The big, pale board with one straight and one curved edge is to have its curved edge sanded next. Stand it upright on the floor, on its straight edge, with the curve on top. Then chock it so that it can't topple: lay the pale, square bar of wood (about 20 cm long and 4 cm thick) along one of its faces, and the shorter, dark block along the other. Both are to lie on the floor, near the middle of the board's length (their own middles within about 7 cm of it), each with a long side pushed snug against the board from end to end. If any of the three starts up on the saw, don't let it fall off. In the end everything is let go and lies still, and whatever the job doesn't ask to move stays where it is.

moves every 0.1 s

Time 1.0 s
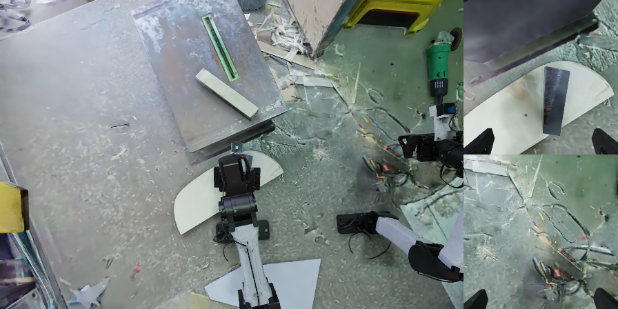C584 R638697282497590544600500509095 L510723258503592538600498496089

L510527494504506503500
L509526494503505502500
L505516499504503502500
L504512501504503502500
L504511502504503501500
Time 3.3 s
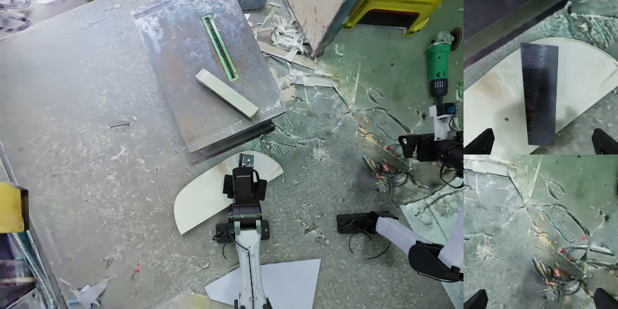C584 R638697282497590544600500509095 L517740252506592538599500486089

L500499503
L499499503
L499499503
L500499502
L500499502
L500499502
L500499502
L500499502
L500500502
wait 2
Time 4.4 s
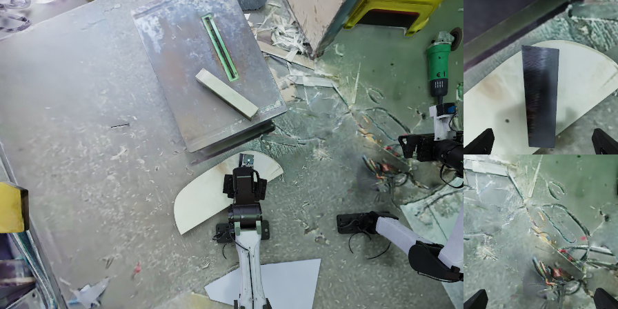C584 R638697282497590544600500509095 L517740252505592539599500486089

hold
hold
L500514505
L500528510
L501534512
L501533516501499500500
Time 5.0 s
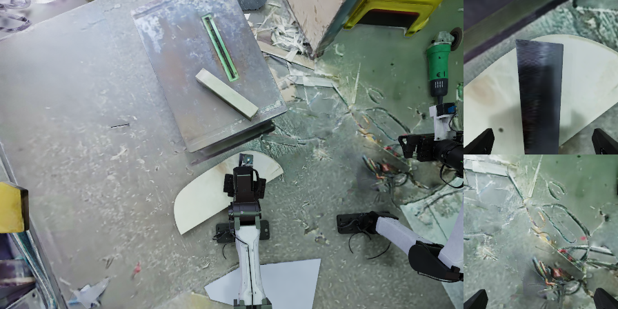C584 R638697282497590544600500509095 L517749253506593537599500486089

L500532519503499500500
L500531517504498500500
L499528514504499500500
L500517514505499500500
L499510512504500500500
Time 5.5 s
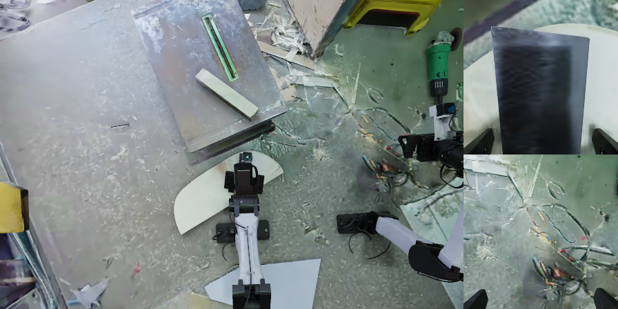C584 R638697282497590544600500509095 L517762256505593536599499487089

L499503510504500500500
L499501506
L500500503501500500460
L500501501500500500460
L500501501500500500460
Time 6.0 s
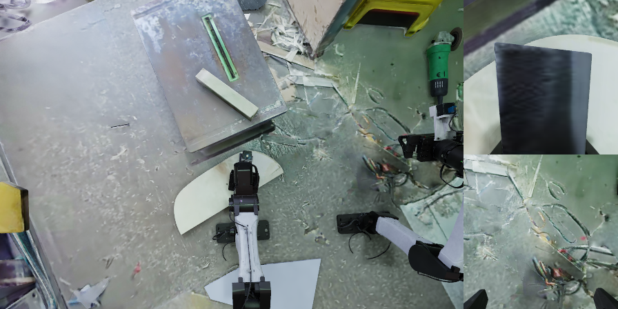C584 R638697282497590544600500509095 L517762258505592539599500487047

L500501500500500500460
L500501500499500500460
L500501500499500500460
L500501500499500500460
L501479500
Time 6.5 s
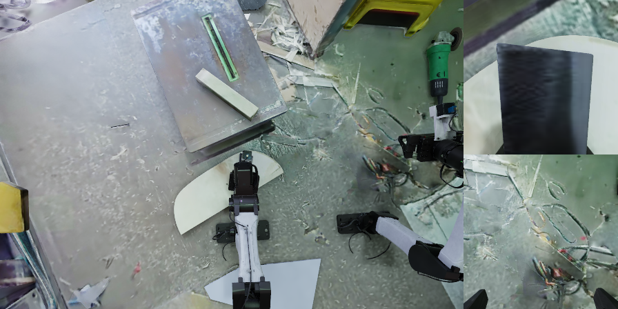C584 R638697282497590544600500509095 L517762258505592539599500487043

L503457501
L516454506502504499490
L529461512505507498490
L530482505502507498490
L532492506501506498490
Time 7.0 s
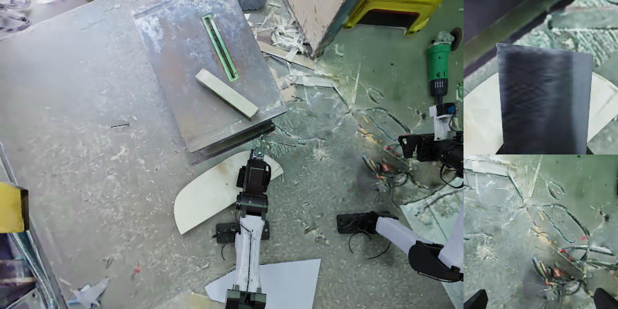C584 R638697282497590544600500509095 L526751260510591541597499478043

L534493513504505498490
L539491520507506498490
L529488522509503497490
L529486527510503497490
L533484530511504496490
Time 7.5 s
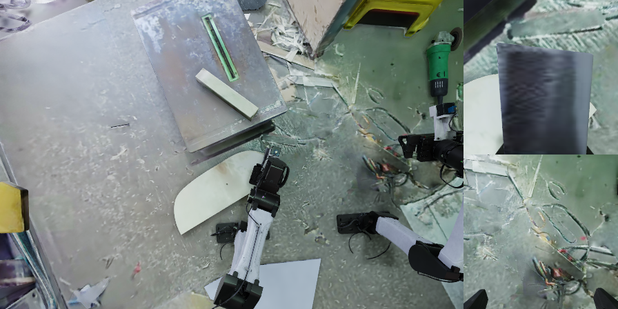C584 R638697282497590544600500509095 L539753262515590541595499468043

L541485532511507496490
L532485528510505496490
L531483531510506496490
L534483534509508497490
L541483538509511497490
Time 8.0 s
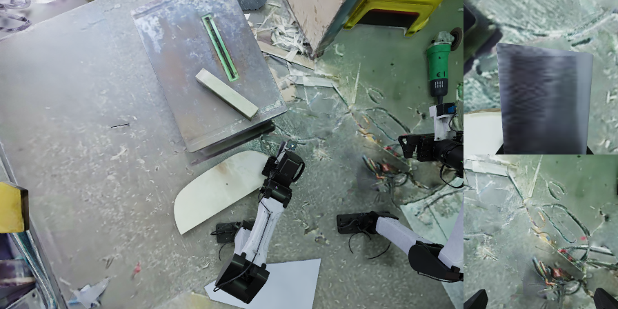C584 R638697282497590544600500509095 L551753269521588542591499458043

L533484531508509497490
L532484531508510498490
L535485533507512498490
L541486537506515499490
L533487531506513498490
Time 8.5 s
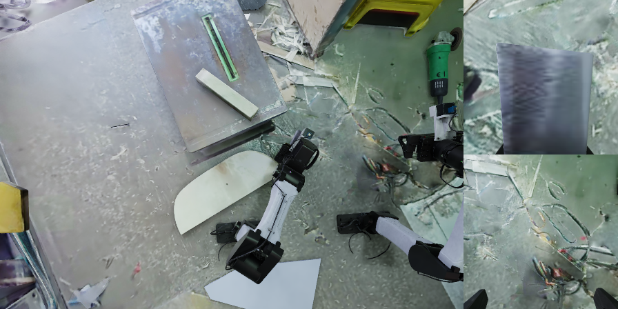C584 R638697282497590544600500509095 L563752279525587542585501448043

L534488528506513498490
L536490528505513498490
L544492533505515498490
L535492527505512498490
L534493525505512498490
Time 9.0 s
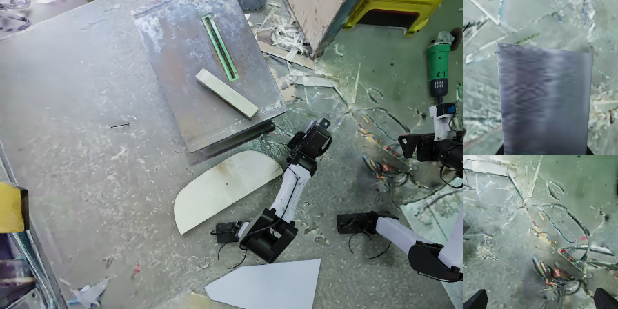C584 R638697282497590544600500509095 L574752288530587540578502437043

L536494526504512498490
L543496531504513498490
L534496523503511498490
L533498521503511498490
L535498522503512498490
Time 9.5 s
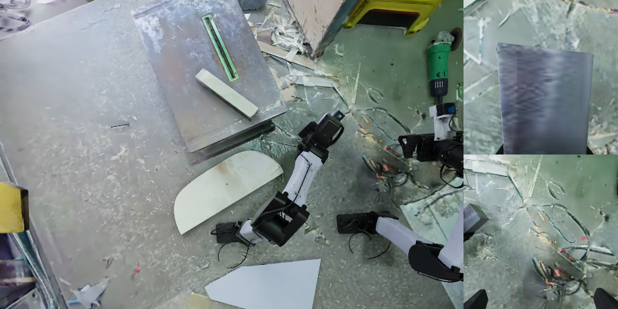C584 R638697282497590544600500509095 L586754297534586538571503429043

L542499528503513499490
L533499520502511499490
L531501519501512500490
L530502520500513501490
L531503523500513501490
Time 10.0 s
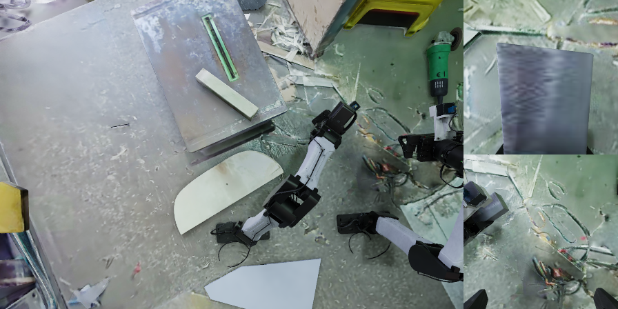C584 R638697282497590544600500509095 L599755307538585536562505422043

L519505523497516503490
L506507519494518505490
L500505515494517505490
L489506511494514505490
L484506505493512505490
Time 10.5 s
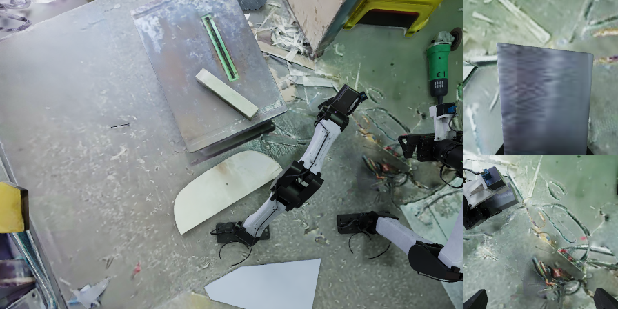C584 R638697282497590544600500509095 L602757315539588527549505413043

L486505503493511504490
L489504502494510503490
L491504501495509502490
L492504501495508502490
L492503502495508502490
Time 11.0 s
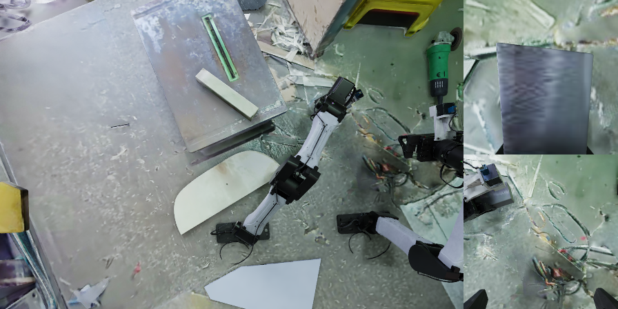C584 R638697282497590544600500509095 L598758317536591520542503409043

L491503504495507501490
L492503502495506501490
L494503499496505500490
L497502497497504500490
L499501496497504499490
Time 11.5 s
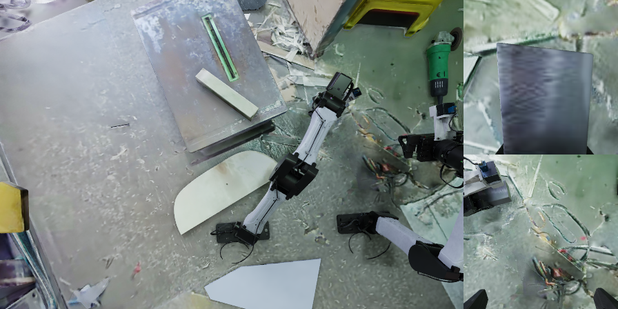C584 R638697282497590544600500509095 L596759319535592517539502408043

L500501498497503498490
L500501498498503498490
L501500499498502498490
L500500500498502498490
L500500500498502498490
L500510500498502498490
L500519500498502498490
L500526500498502498490
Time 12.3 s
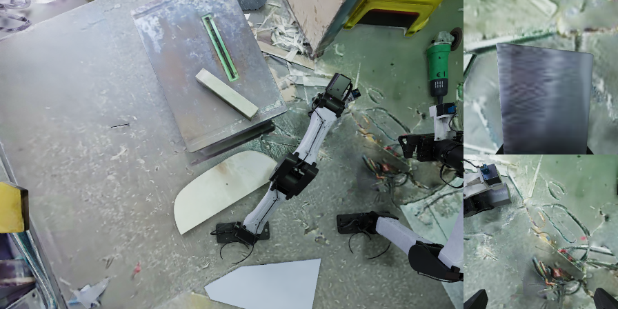C584 R638697282497590544600500509095 L596761318534593515538501408043

L501528500498502498490
L502523503500502497490
L503520504500502497490
L503513503500502497490
L502509503500502497490
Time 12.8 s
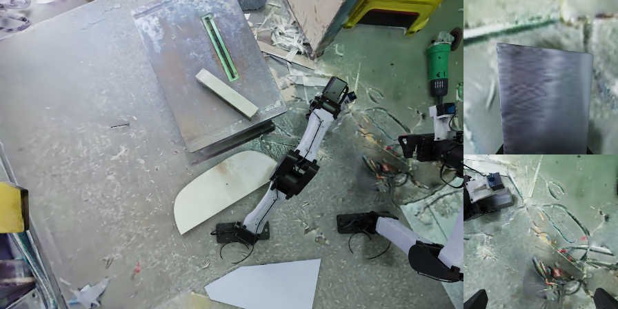C584 R638697282497590544600500509095 L596767318535593515538501408043

L501508501499502498529
L501508500499502498529
L501508500499502499526
L500509499
L499508498498502499500
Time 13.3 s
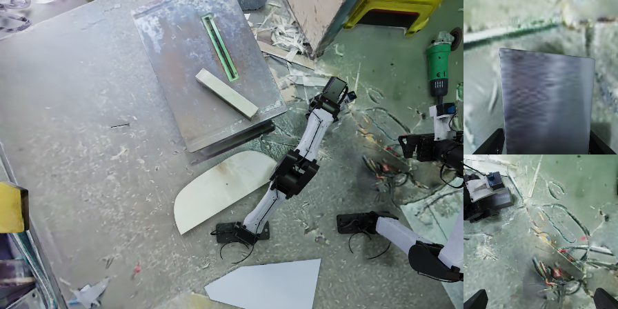C584 R638697282497590544600500509095 L596767319536592516538502408071

L499508498498502499500
L498493498498502500500
L498477497498502500500
L497467497498502500500
L495458497499501499500
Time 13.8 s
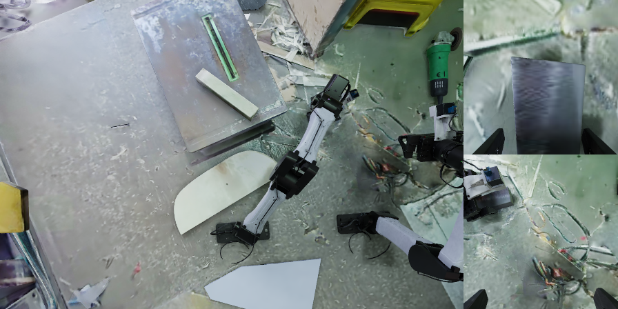C584 R638697282497590544600500509095 L597762319536592517538502408071

L491455494499499499500
L489453493499498499500
L484445495503494497500
L481438498506490495500
L476438498508487494500
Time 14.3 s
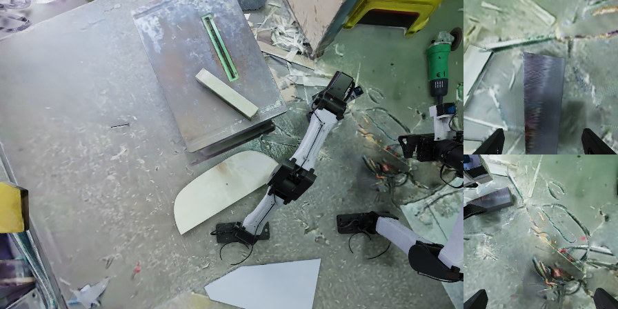C584 R638697282497590544600500509095 L593747317536591520542503409071

L482453501507489495500
L483458503507488495500
L483461504507487495500
L478457502508485495500
L482459504508487495500
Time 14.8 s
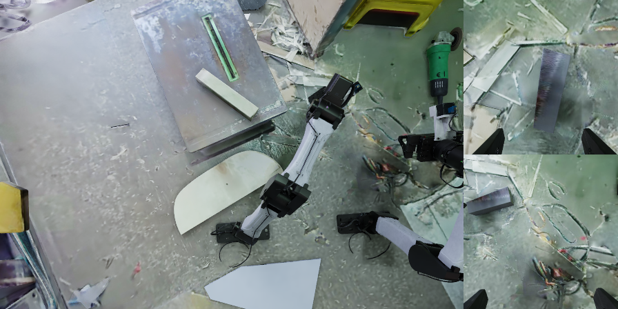C584 R638697282497590544600500509095 L587734315536588532555507417071

R490505498500495500500 L482453505509487494505
R479511496499490499500 L481453505509486494505
R471514494500486499500 L477453503509484494500
R477506495502488499500 L481462503508487496500
R477504495503487499500 L480459503508486495500
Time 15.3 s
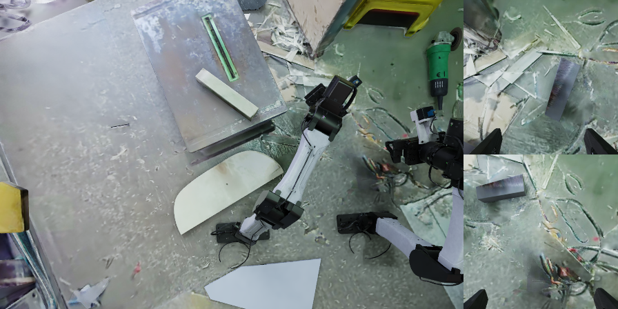C584 R631702280492592540598500520095 L582719315535582545568511427075

R473506496503486499500 L478459503508485495500
R467511495502483500500 L475458502508484495500
R464513494502482500500 L471454501509481494500
R463513494503481500500 L468452500510479494500
R467510495503483500500 L471460500508481495500
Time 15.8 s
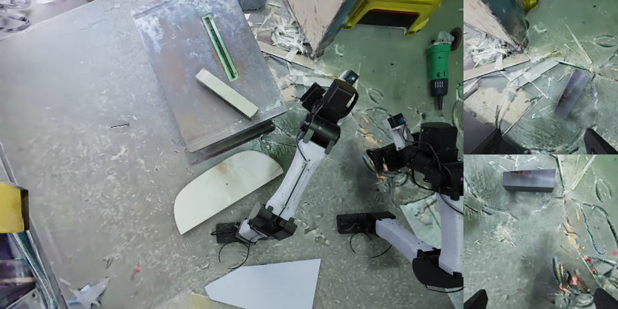C584 R618709277485592535591499541095 L575705315530575559581513443075

R466510495503483500500 L470463500508480495500
R464511496503482501500 L468466500507479495500
R467510495502483501500 L470470500506481496500
R466510495502483501500 L467469499506480496506
R463511495502482501500 L465469497506478496506
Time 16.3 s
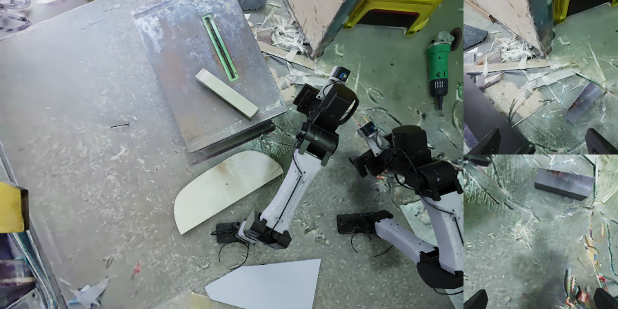C584 R605715274479593531580498560095 L566695315519570569592512463079

R466512495502483501500 L468471497505480496500
R465514495501482501500 L466468496506479495500
R463516495500482501500 L464465496507478495500
R465514496500483501500 L466468495507480496500
R463516495499482501500 L464468494507479496500
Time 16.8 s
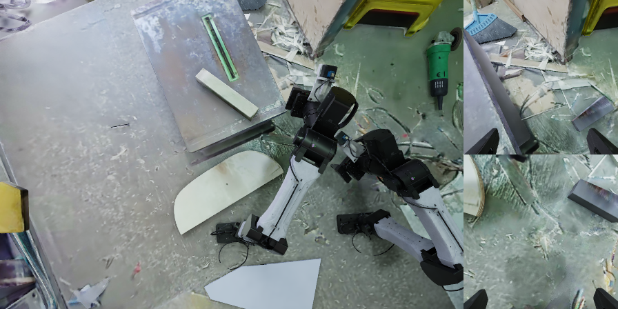C584 R592721271474593525564497576095 L558688314505566575598509485080

R461516494500481502500 L462469493506477496500
R464515494500483502500 L465472494506479496500
R463516493499482502500 L464474494506478496500
R461516493499481502500 L462478493505477497500
R464515493499482502500 L465480493504479497500
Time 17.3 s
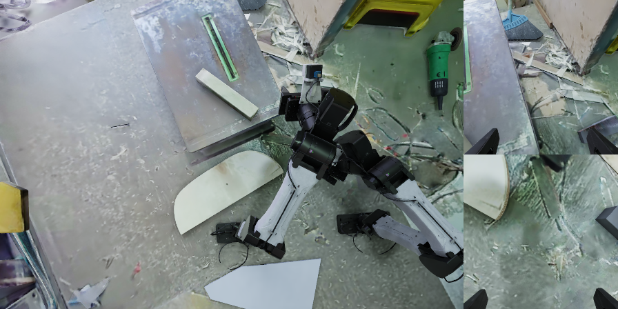C584 R579728269470594517546498589095 L548681313490562578600504509080

R462516492499481501500 L463482493504478498500
R461517491499480501500 L462488493502477498500
R464514492499482502500 L465493494501479499500
R462514492499481502500 L464499494500478499505
R459512493500480503500 L464507495499477500505
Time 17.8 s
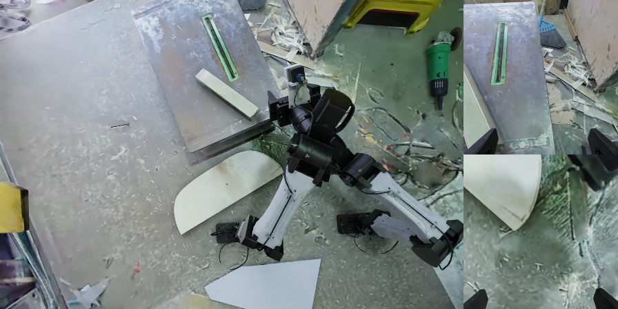C584 R567737266470595508525500597095 L538677310475559576595499532084

R461509493500482503500 L468509496498479500500
R459509493500481504500 L466512496498478500500
R458509493499480504500 L464513495497477500500
R461507493499482504500 L467513494497479501500
R472503494499487503500 L467516493497479501500
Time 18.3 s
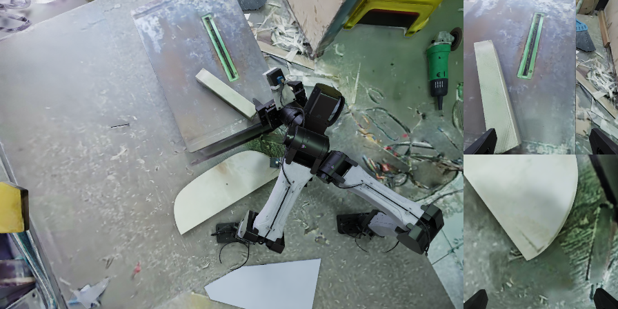C584 R554744263469595500504502600095 L528681309459562567584497554085

R485498495500492503500 L468518492496479501500
R490493498500495503500 L467519493496480502500
R492494498499497503500 L474517495495484503500
R492494498499497503500 L478515495496487503500
R493495497499498503500 L480513494496488503500
